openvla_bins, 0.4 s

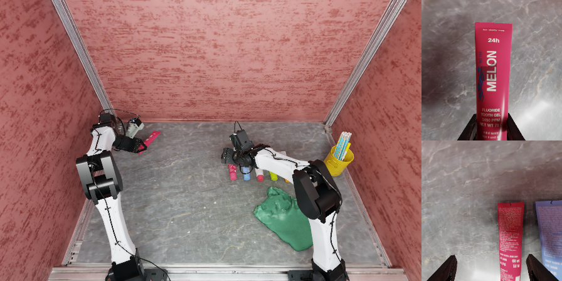R 91 81 1004, -27 13 95, 95 17 25, 74. L -317 32 1034, 46 23 86, 85 16 -50, 27. Camera 898, 1 -64 -77

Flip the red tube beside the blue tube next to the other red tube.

119 128 117 128 103 152 202 157 133 111 117 149 95 0
